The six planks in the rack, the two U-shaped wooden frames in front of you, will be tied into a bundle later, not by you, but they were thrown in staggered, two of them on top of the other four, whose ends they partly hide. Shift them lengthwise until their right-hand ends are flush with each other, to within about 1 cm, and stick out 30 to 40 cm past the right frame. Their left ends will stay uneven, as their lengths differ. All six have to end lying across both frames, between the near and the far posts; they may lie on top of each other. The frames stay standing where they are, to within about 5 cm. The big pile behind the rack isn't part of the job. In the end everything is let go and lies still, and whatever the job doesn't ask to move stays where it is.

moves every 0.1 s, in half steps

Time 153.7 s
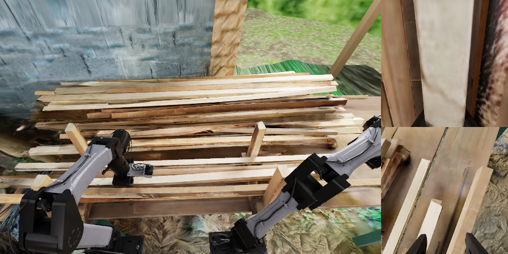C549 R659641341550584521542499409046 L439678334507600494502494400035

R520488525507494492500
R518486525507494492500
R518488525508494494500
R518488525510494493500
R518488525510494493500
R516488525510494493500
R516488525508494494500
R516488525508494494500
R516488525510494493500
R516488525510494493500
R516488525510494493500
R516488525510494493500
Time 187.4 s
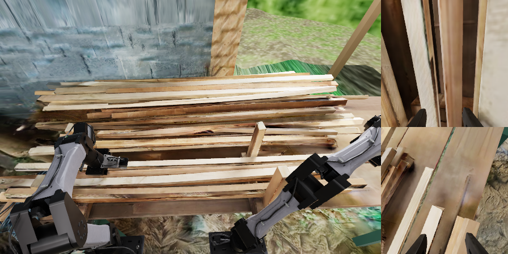C549 R662640344552581525543500410045 L414670346500598520497520402041

L485488515504492500500
L487488515504492500500
L487490515504492500500
L487490513504492500500
L487490513504492500500
L487490515504492500500
L487490515504492500500
L487490513504492500500
L487490515504492500500
L487490513504492500500
L487490513504492500500
L487504515496494498495
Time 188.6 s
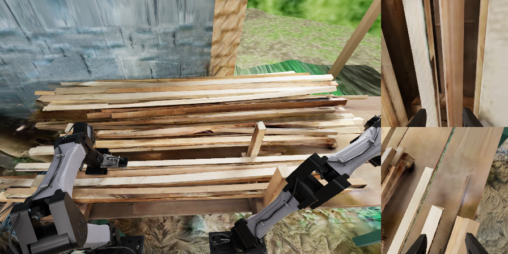C549 R662640344552581525543500410045 L414670346500598520497520402041

L487518515490494497495
L487530515484494495500
L489534509484494493500
L489532509484494495500
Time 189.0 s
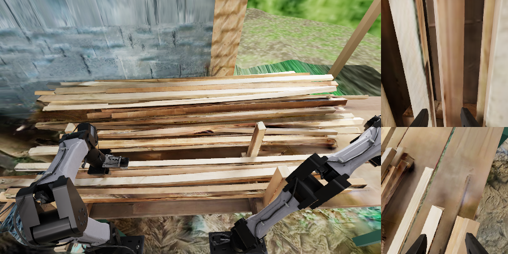C549 R662640344552581525543500410045 L414676347503599510497511401037

L490532507484494495500
L488520507490494497500
L490518507490494497500
L490516507492494497500
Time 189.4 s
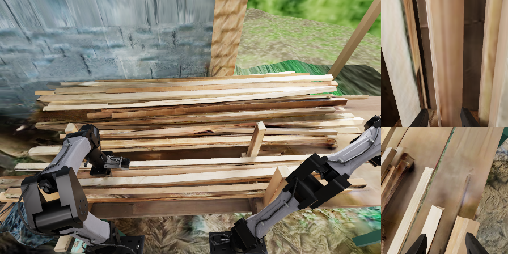C549 R662640344552581525543500410045 L414680347505600504497504400037

L490518507490494497500
L490518507492494497500
L490522505492494497500
L490528505492494497500
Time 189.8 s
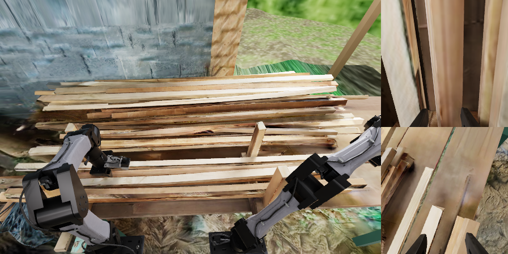C549 R662640344552581525543500410045 L414680347505600501498501400037

L490534503490494497500
L490540503488492495500
L490542501488492495500
L490542501488494497500
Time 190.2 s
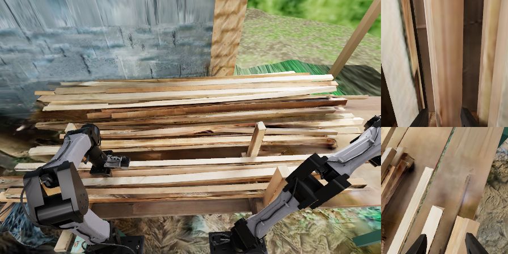C549 R662640344552581525543500410045 L414680347506600499498499400037

L490540501490494497500
L490540501490494497500
L490540501490494497500
L490540501492494497500
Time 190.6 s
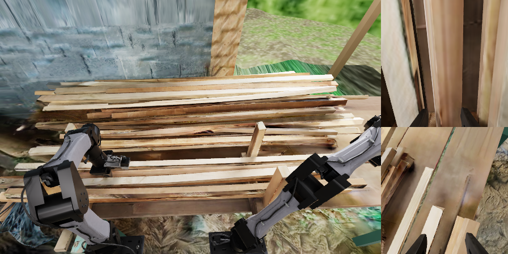C549 R662640344552581525543500410045 L414680347506600498498498400037

L490540501492494497500
L490540501492494498500
L490540501492494498500
L490540501492494498500
L490540501492494498500
L490540501492494498500
L490540501492494498500
L490540501492494498500
L500500500500500500500
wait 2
L496502502
L496490500506498502505
L496478498510498503505
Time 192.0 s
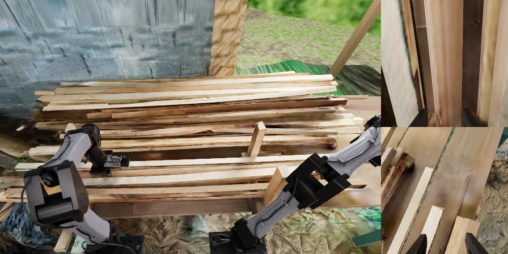C549 R662640344552581525543500410045 L414680347506600498498499400040

L496478496510498503500
L498480492508498503500
L498494492502498502500
L498506494498498500500
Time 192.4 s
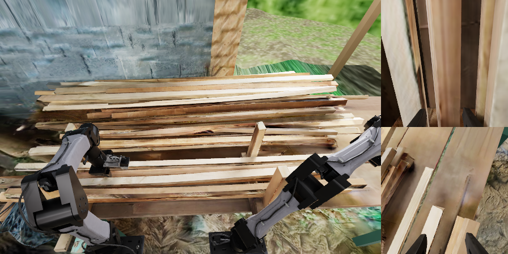C549 R662640344552581525543500410045 L414678347506600502498502400041

L496504496
L496504496
L496504496
L496504496
L496504494
L498504494
L498504494
L498502496
L496502496
L496502496
L496502496
L496502496
L496502496
L498502496
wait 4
L498510496494498498500
L498518496492498497500
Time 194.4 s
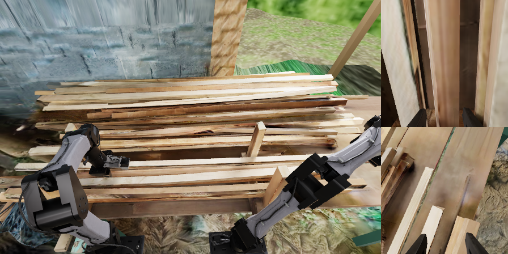C549 R662640344552581525543500410045 L414679346506600501498501400041

L498520496490498497500
L498522496490498497500
L500522496490500497500
L498522498490500497500
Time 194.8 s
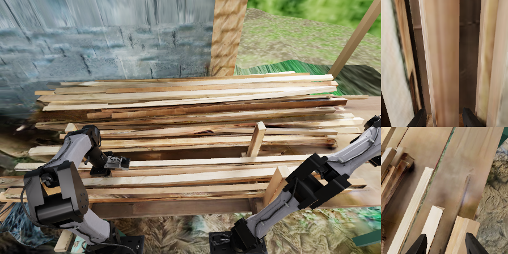C549 R662640344552581525543500410045 L414682346507600497498497400041

L498518498492498497500
L498518498492498497500
L498516500492498497500
L498516498492500497500
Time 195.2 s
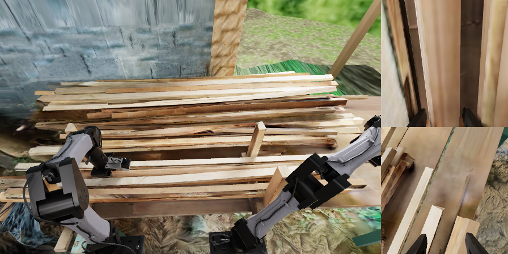C549 R662640344552581525543500410045 L414684346508599494498494400041

L500510500494500498500
L498504500
hold
hold
L498502500498496498492
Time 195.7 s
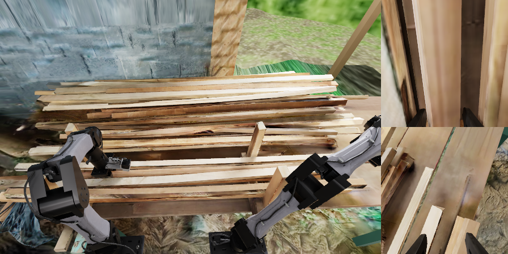C549 R662640344552581525543500410045 L414685346508599493498493400040

L498502500498494498492
L514498505498494498484
L531496508496492498484
L549494507496492498484
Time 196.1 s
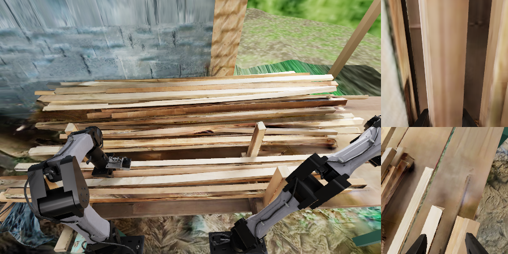C549 R662640344552581525543500410045 L415685346508599493501493400033

L565494508498494498492
L572494506498492498492
L572494504498490498492
L574494501500490496490
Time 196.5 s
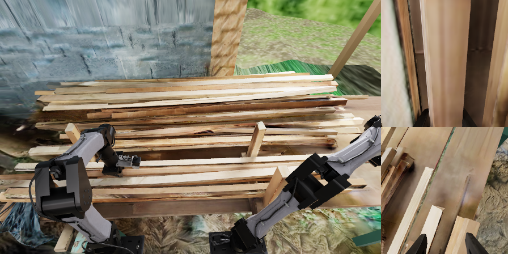C549 R662640344552581525543500410045 L424685348506599492501492400031

L576494499500492496490
L578494497500492494490
L580494495500494494484
L580494497500494492492
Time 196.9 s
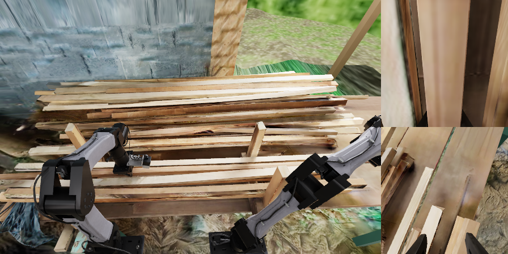C549 R662640344552581525543500410045 L435685348505600491502491400026

L578494497502494492492
L578494499502494492492
L574494501502494492490
L560494502502494492490
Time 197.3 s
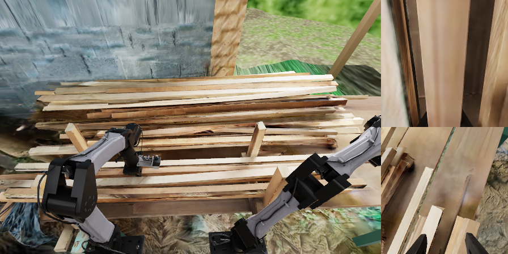C549 R662640344552581525543500410045 L444685347505600491502491400026

L552494505502494492490
L545494507502494492490
L545494509502494492490
L543494511502494492490
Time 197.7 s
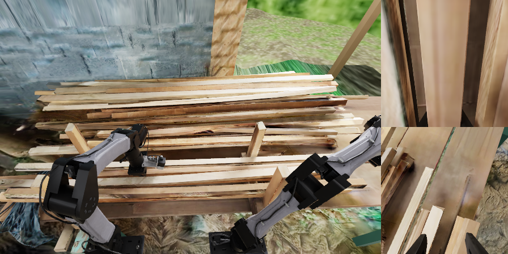C549 R662640344552581525543500410045 L449685347505600491503491400026

L541494512502494492490
L537494514502496492490
L533492514502496492490
L527494514502496492490
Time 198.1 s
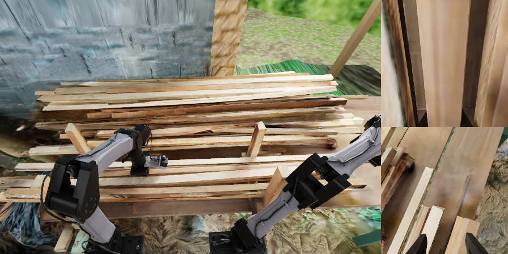C549 R662640344552581525543500410045 L451685347504600491504491400026

L519496513502498492490
L513498513503498492490
L511498513502498492490
L513500513502500492490
L515498513503500492490
L515498511502500492490
L515498511502500492490
L515498511502500492490
L515498513503500492490
L515498511502500492490
L515498511502500492490
L515498511502500492490
L515498511502500492490
L515498511502500492490
L515498511503500492490
L513498511503500492490
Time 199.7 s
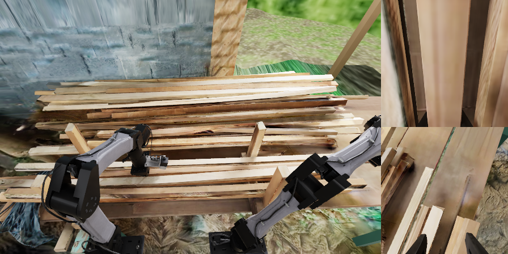C549 R662640344552581525543500410045 L451685347504599491504490401026

L513498509502500492490
L512498507502500492490
L512498507502500492490
L512498507503500492490
L513498509503500492490
L512500507503500492490
L512498507503500492490
L512498507503500492490
L512498507503500492490
L513498509503500492490
L519498509503500492490
L525496508504500494490
L531496508504500494490
L533494510503498492490
L533496510504498494490
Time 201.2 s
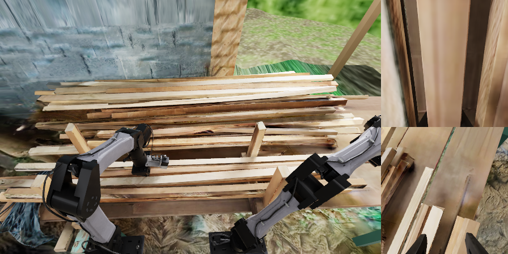C549 R662640344552581525543500410045 L452685347505599491504490401026

L527496508502498494490
L518498507502500494490
L508500505502500494490
L508500503502500494490
L508500503
L510500503
L510500503
L510500503
L510500503
L510500503
L510500503
L510500503
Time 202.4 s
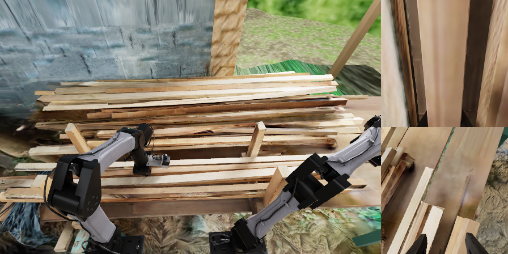C549 R662640344552581525543500410045 L453685348506599491504490401026

L510500503
L508500502
L506500500
hold
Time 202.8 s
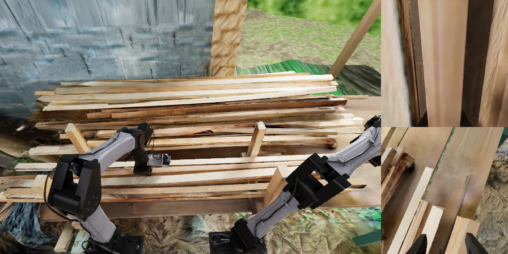C549 R662640344552581525543500410045 L454685348508599491504491400026

hold
hold
hold
L498500498500500502514
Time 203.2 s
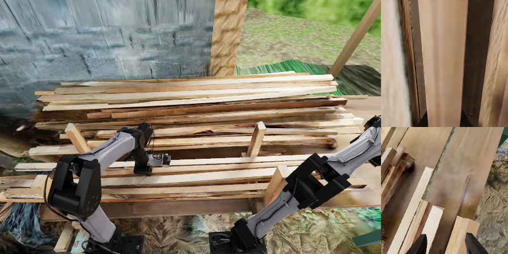C549 R662640344552581525543500410045 L455685348509599492504491400027

L498500498500500502510
L494500496500500504507
L482504493499500512500
L475504492499498516500
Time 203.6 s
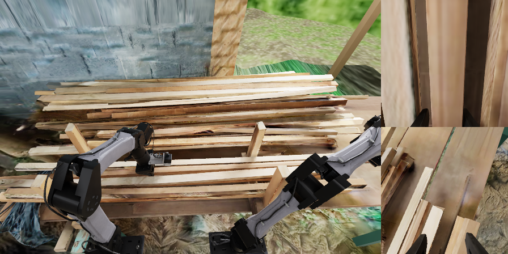C549 R662640344552581525543500410045 L457684349515598492503492400036

L471504492499498516500
L472474494511498513500
L472442496525498510500
L452426509531502514500
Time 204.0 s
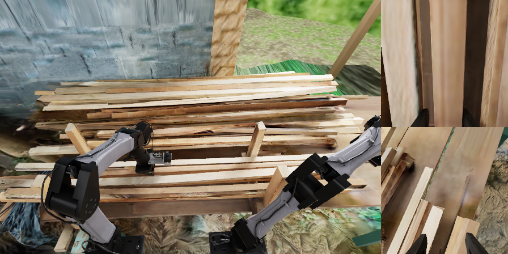C549 R662640344552581525543500410045 L458681350518598498503497400036

L433422520533506516500
L414452527521508523500
L408472530512508527500
L413482523508510528500
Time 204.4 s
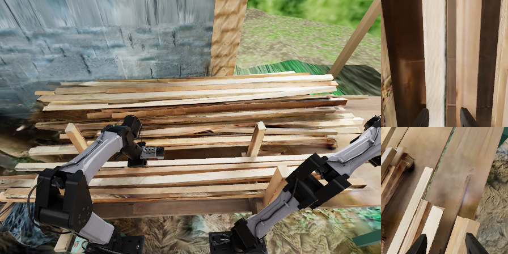C549 R662640344552581525543500410045 L451673356519598511501511401036

L423492515502510530500
L430500502496508530500
L438508500492502529500
L444510495490498527500
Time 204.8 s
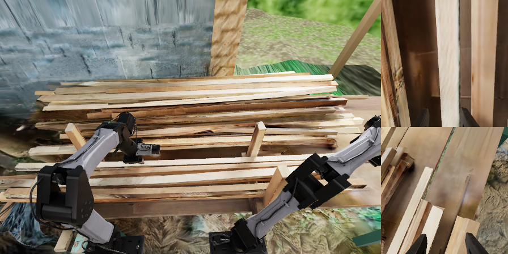C549 R662640344552581525543500410045 L447674359518598512498513401036

L446512495490494525500
L447512493489492523500
L450510495489492523500
L452510499489492523500
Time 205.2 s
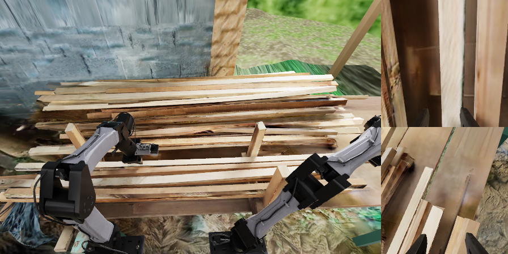C549 R662640344552581525543500410045 L445676361518598510500510400036

L456506499491492523500
L457502493491494523500
L459498490493494522500
L459498490493494522500
L459498488493494522500
L459498488493494522500
L459498488493496522500
L459498488493494522500
L459498488493494522500
L459498488493494522500
L459498488493496522500
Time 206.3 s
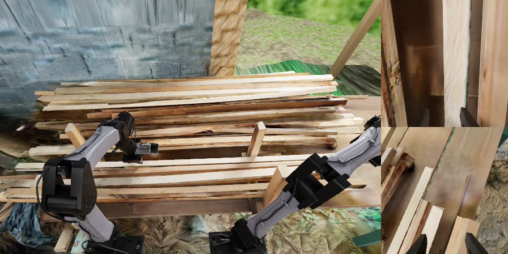C549 R662640344552581525543500410045 L444677362517598509501509400036

L461498488493496522500
L461500486493496520500
L463504484491496521500
L463504484491496521500
L465504482491496521500
L465504482491496521500
L471504482491496521500
L481506479489498521500
L485506479489498521500
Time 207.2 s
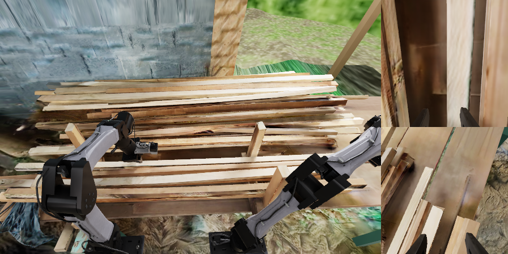C549 R662640344552581525543500410045 L444676362517598510501510400036

L481506479489498521500
L479504481489496521500
L473504482491494521500
L471504482491494521500
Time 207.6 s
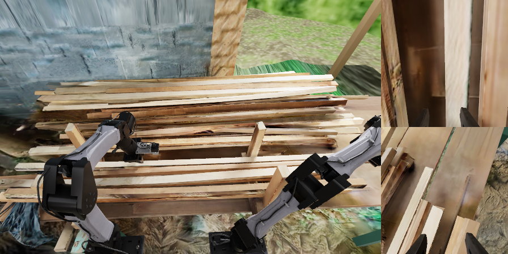C549 R662640344552581525543500410045 L445676362517598509500509400036

L473502482491496521500
L473504482491496521500
L473504482491496521500
L473504482491496521500
L473502482491496521500
L473504482491496521500
L473502486493496518500
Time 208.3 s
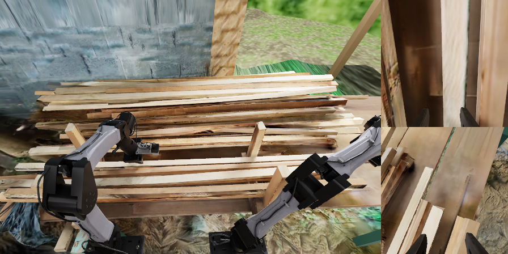C549 R662640344552581525543500410045 L445677361516598508500508400036

L473502488493496518500
L475502488495496518500
L475502490495496518500
L475502490495496516500
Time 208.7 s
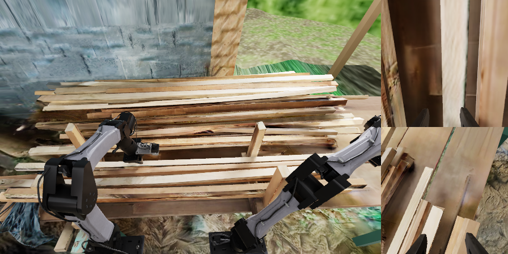C549 R662640344552581525543500410045 L445677361516598508500508400036

L475502490495496516500
L475502490495496516500
L475502490495496516500
L475502490495496516500
L475502490495496516500
L477502491495496516500
L482500493497498512500
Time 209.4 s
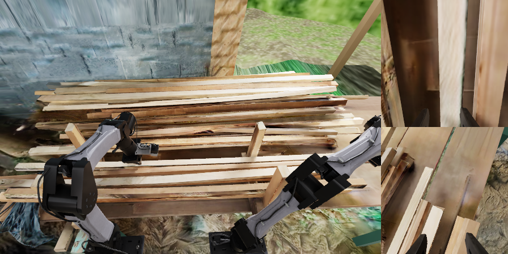C549 R662640344552581525543500410045 L443677360511599506501506400036

L488500495498498508500
L492502497
L494502498
L494502498
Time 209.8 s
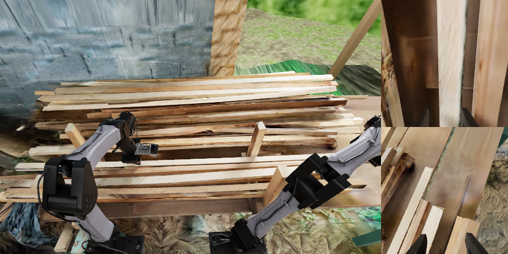C549 R662640344552581525543500410045 L442677360510599506502506400036

L496500498
L496502498
L496502498
L496500498
L496502498
L496502498
L496502498
L496500498
L496506498498500504508
L496512496496500504508
L496520496492500502505
L496528496488500503500
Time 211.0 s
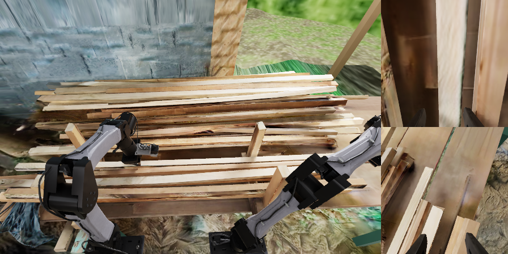C549 R662640344552581525543500410045 L442678360509600504502504400043

L496528496488500503500
L496524498490500503500
L496518498494500502500
L496516500494502502500
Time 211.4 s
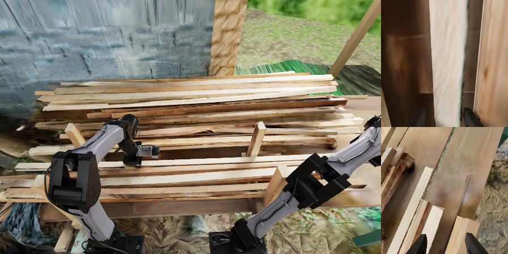C549 R662640344552581525543500410045 L442682360508600499502499400043

L496514498494502502500
L496514500494500502500
L496512498
L496508498
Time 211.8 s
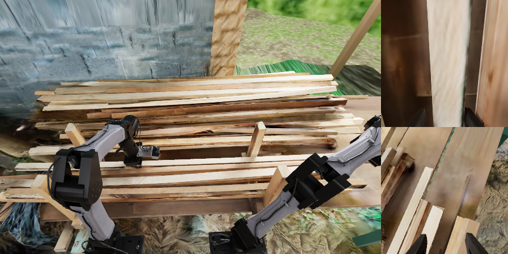C549 R662640344552581525543500410045 L442684360508600497502496400043

L496506498
L496506498
L496506498
L496506498
L496506498
L496506498
L498506498
L498504500
